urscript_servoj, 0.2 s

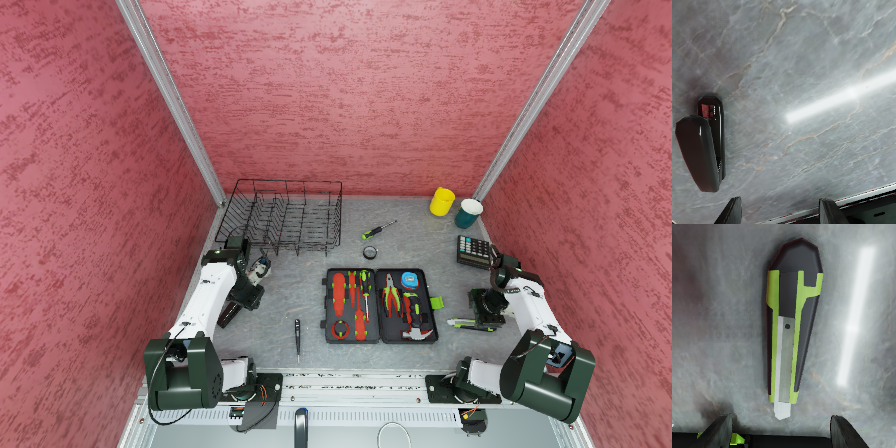R joints -21 73 48 -63 -1 69, 185 -374 76, 2 0 -100, -100 1 -2, 57. L joints 3 74 57 -71 1 28, 207 313 115, 1 0 -100, -42 -91 -1, 43. Camera -113 58 898, 62 0 -78, 1 -100 1
servoj([-0.3744, 1.2794, 0.8354, -1.1010, -0.0190, 1.2035]) # right
rq_move(108) # right
servoj([0.0485, 1.2997, 0.9977, -1.2459, 0.0106, 0.4861]) # left
rq_move(145) # left

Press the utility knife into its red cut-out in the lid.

servoj([-0.4161, 1.3051, 0.8525, -1.1094, -0.0113, 1.2380]) # right
rq_move(109) # right
rq_move(144) # left
